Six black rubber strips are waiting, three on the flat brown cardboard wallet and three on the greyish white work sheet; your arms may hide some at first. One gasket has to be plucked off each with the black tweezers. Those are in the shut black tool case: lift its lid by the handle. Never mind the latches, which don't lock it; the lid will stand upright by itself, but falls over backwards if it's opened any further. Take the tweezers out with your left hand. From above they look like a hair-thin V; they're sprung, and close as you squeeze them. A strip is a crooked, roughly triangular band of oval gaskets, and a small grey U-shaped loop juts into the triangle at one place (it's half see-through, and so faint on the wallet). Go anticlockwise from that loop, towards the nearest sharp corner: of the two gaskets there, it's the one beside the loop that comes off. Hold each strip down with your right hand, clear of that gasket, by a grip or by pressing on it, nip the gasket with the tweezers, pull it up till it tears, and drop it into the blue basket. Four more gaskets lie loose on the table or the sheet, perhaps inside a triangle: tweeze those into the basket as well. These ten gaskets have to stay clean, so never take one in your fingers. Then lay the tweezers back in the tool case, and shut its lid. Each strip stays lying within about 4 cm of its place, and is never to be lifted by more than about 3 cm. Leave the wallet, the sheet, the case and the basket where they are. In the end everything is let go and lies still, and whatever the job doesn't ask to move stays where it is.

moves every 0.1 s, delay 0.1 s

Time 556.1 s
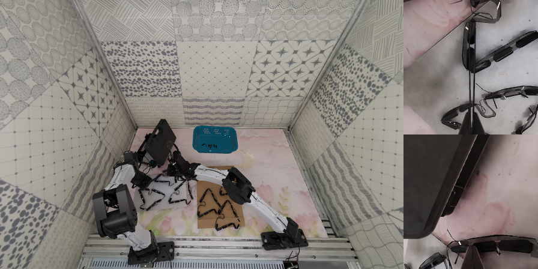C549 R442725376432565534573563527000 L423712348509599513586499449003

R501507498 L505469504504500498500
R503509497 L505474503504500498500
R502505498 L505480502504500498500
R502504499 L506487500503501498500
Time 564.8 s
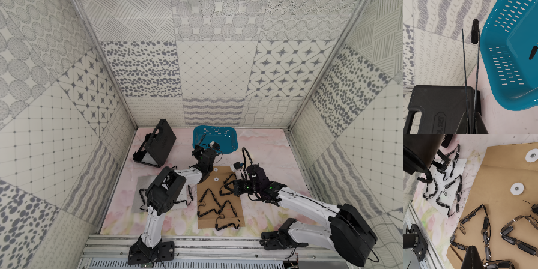C549 R524699337424560525564566539000 L492695396471529591546588487007

L499496498485502466500
L501500498486501471500
L501506498487501476500
L501503498492500484500
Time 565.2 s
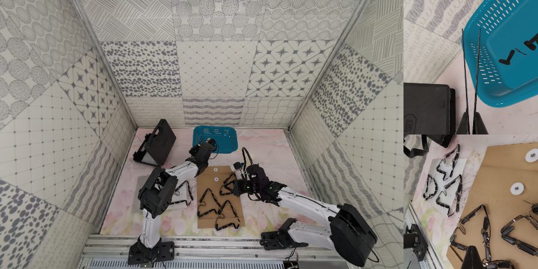C549 R524699337424560525565566539000 L491697396482549585566570473007

L501498499496500489500
L501491501499499492500
L500487503501499494500
L499485504502499495500
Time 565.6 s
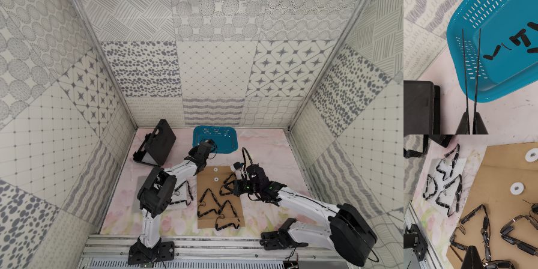C549 R524699337424560525565566539000 L492701394485556582570565468007

L499484505503499495500
L498484505503499496500
L498486503503499497500
L499488502503499498500
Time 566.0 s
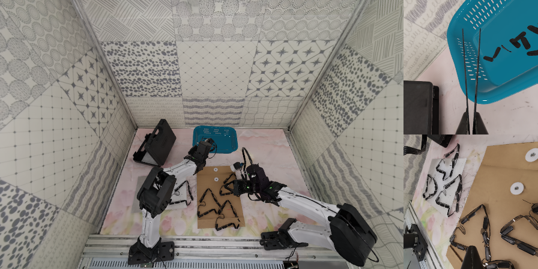C549 R524699337424560525565566539000 L491699395486556582572563470007

L500493501
L500498501
hold
hold
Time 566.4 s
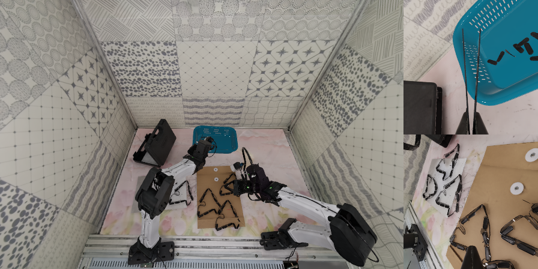C549 R524699337424560525565566539000 L491697395487555583573562471007

R494498499500499500500 L496488495500503502500
R489495499500498501500 L493475490500506504500
R478495500499495500500 L483471481496511510500
R469492501499494500500 L474477472491515516500
R458491503498493500500 L463493464484519523500
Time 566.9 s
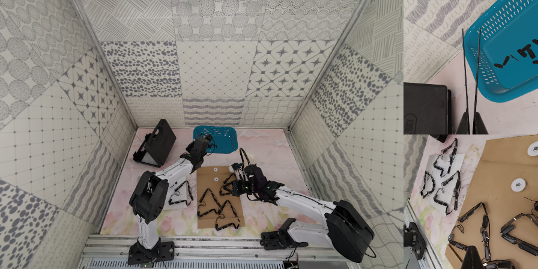C549 R520701336425562521565565539000 L488684393490552585569565468007

R455493502498493500500 L457507458479523528500
R451497503497494499500 L449514453476525529500
R449499503497495498500 L444515449475527529500
R446499504497496499500 L440514447476526527500
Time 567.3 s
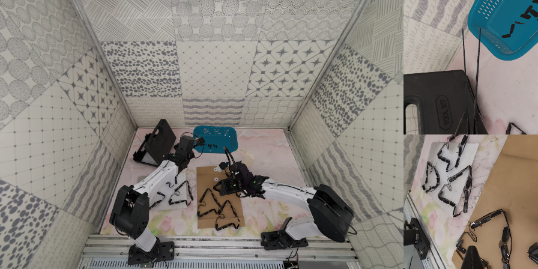C549 R506703336425566511563565542000 L471679382491561579546572449007

R445500504497497499500 L439515446476525525500
R445501506498498499500 L440520447476523522500
R444501507499499499500 L440523449475521519500
R442499510 L440527451475518515500
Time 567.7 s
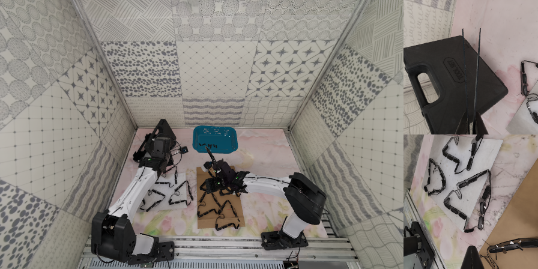C549 R488705338426568506563565544000 L447675370488570571523571434007

R440498511500500500500 L440528452475515513500
R435498512502500501500 L442534453473512509500
R431498512503500502500 L444539454471510506500
R427503507503500502500 L449545455469508502500
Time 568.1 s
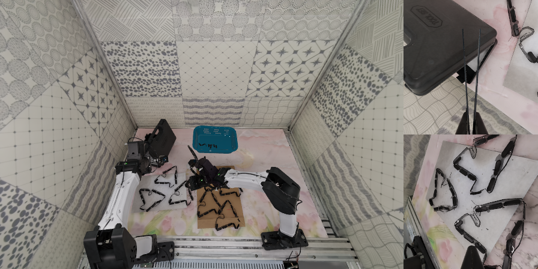C549 R468706343426567506561564546000 L423679358481580556514559421007

R424506503504499503500 L453549458468506499500
R427514495504498503500 L466551461467507495500
R431519489504497502500 L475551462468507493500
R447521485503498501500 L489544468472508491500
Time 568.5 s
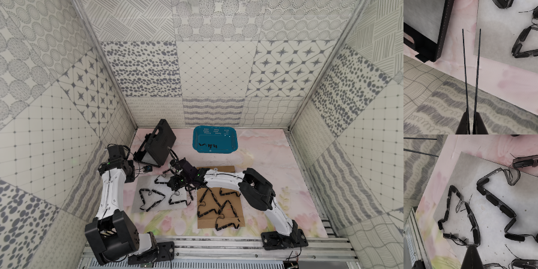C549 R443710343423564506557564552000 L405691348479592533515536408007

R459519485502498501500 L498539472475508491500
R475515488 L505533478480507491500
R481510492 L508530481482506492500
R488504496 L508523483486504493500
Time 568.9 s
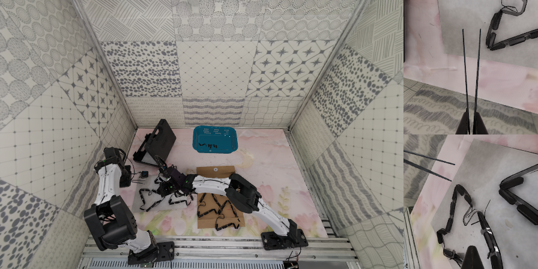C549 R434717339423564504555563555000 L403698344484597519513521403007

R490499497 L507518486489504494500
R492496497 L507514487491503495500
R492496497 L507513488491503495500
R492496496 L507513488491502495500
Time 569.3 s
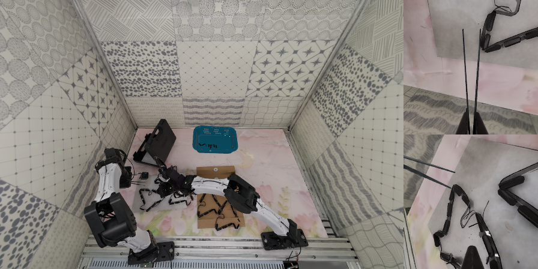C549 R434718339423564505556563554000 L403699343485597517512519403007

R492496496 L507513488491502495500
R493497496 L506511490493502495500
R496499498 L505507493495502497500
R498501499 L503503496498501498500
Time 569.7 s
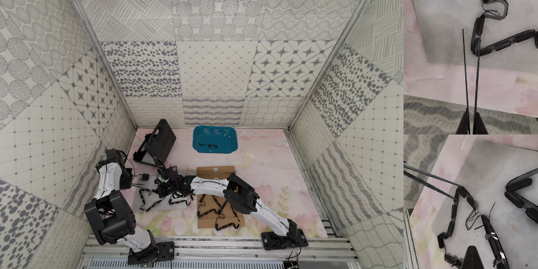C549 R432717338423563505555563554000 L403702341488599510511512401007

L503501498
L502501500
R499499501
R499498501
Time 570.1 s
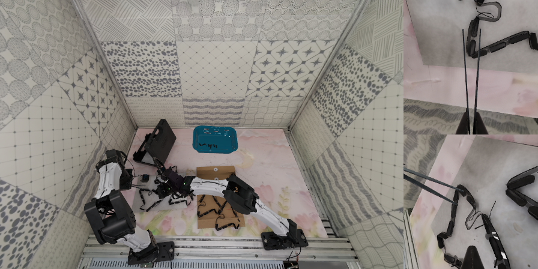C549 R432718338423563505555563554000 L404702340489599510511511401007

hold
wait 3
R501507501500499498500 L500506500498500499500
R501514501 L499510500497499499500
R502519500499499496500 L499513500496499498500
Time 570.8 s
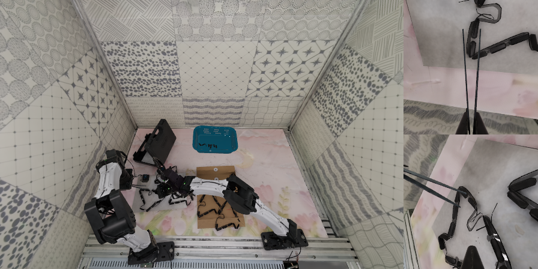C549 R431718338422563505555564554000 L404704340490599508511509401007

R505523500499500495500 L498513500496499498500
R505520500499500496500 L497510500497499499500
R505515500499500497500 L497508501
R504510500 L497503501
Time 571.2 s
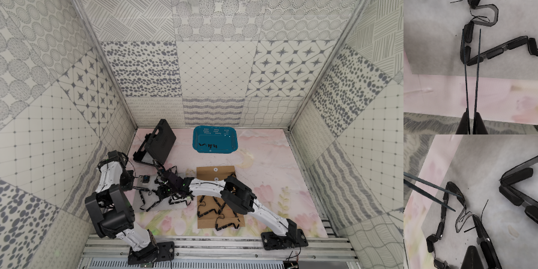C549 R431723338424565505557563553000 L404708340492600503511504401007

R504508500 L498501502
R504507501 L498501501
R504506501 L498501501
R504506501
R504506501
R503506500
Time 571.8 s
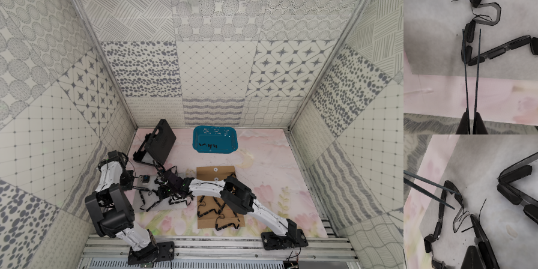C549 R431724338424565505557563553000 L404708341492600504511505401007

R503506499
R503506499
R503505499
R502504499
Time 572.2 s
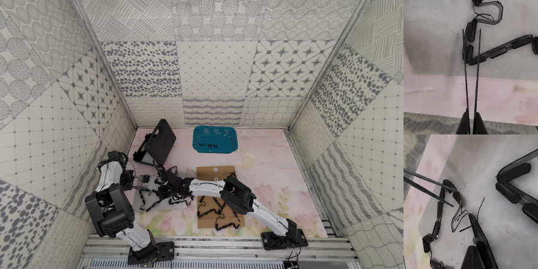C549 R432725338425566504557562553000 L404708341492600505511505401007

R501502500
hold
hold
R501503499500499499500 L500505498497498499500
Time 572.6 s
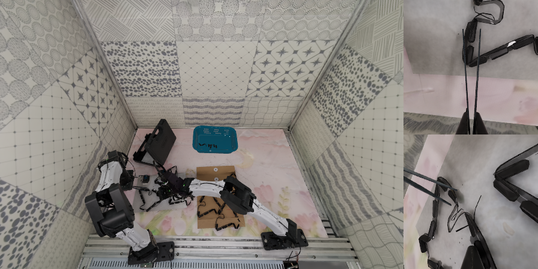C549 R432725338425566504557562553000 L404708341492600505511505401007

R501506499 L501511497495497498500
R501506499 L501509497496497498500
R501506499 L500504498498498499500
R502506499 L500498499
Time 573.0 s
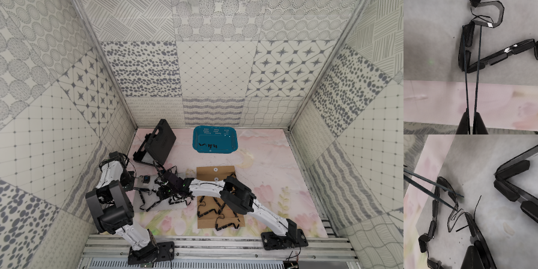C549 R432725338425566504557562554000 L404711340494600501513501401007

R502506499 L500497499
R502506499 L500497500
R502506499 L500497500
R502506499 L500497500
R502506498 L500497500
R502505498 L500497500
R502505498 L500497500
R502505499 L500497500
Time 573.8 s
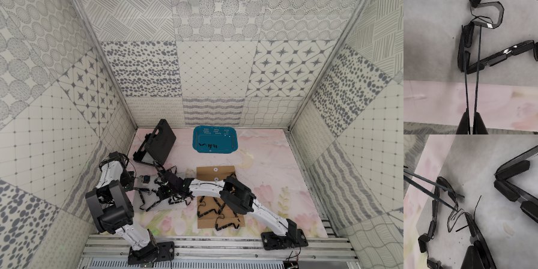C549 R432725338424565504557562554000 L404711340494600500514501401007

R502505499 L500497500
R502505499 L500497501
R502505498 L499498501
R502505498 L499498502
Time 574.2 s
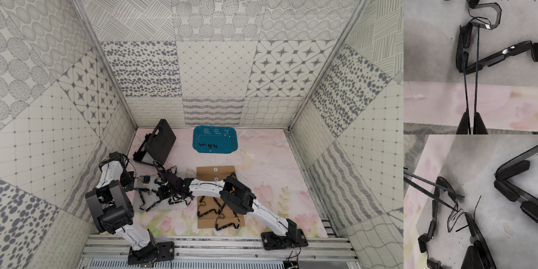C549 R432725338424565504557562554000 L404711340494600500514501401007

R501502500 L497495501501499502500
R500499501500500500500 L494493501502498503500
L494494500502499503500
L495495500
L497497500
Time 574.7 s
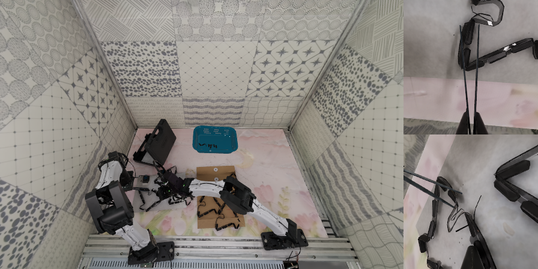C549 R431725338424565504557562554000 L403710340493600501515502401007

L498498501
L498499501
L498499501
L499499501
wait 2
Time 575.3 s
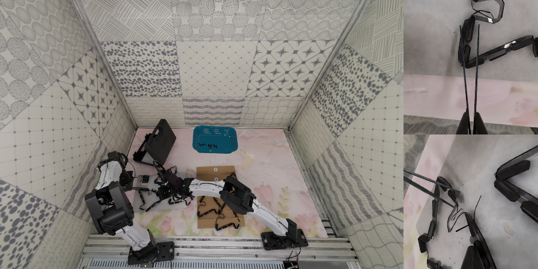C549 R431725338424565504557562554000 L403709340492600501515502401007

hold
hold
hold
hold
